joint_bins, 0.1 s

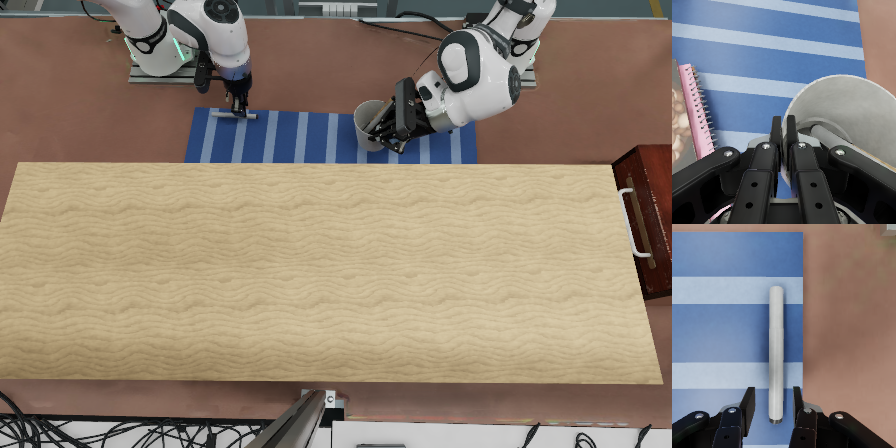R joints 45 0 10 -164 -8 159 156, 193 -252 50, -1 -10 -99, -100 6 1, 35. L joints -20 7 -19 -142 -83 145 120, 343 112 147, -10 -71 -69, -99 0 14, 7. Camera 880 27 1034, -32 -1 -95, -1 100 -1

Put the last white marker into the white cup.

127 130 128 127 124 132 131 103 128 128 128 128 128 128 128 1
